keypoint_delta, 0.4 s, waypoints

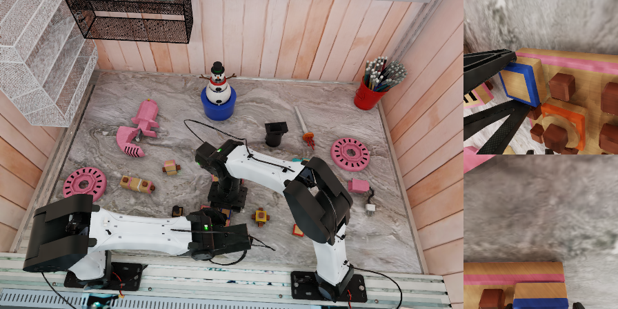R 0 814 277, -4 96 -26, 98 -1 -20, 37. L -40 791 245, 3 81 58, -31 56 -77, 7. Camera 853, 2 86 50, 100 -2 0

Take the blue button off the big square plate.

R500506498503499501494500501 L501504501502496504499501497
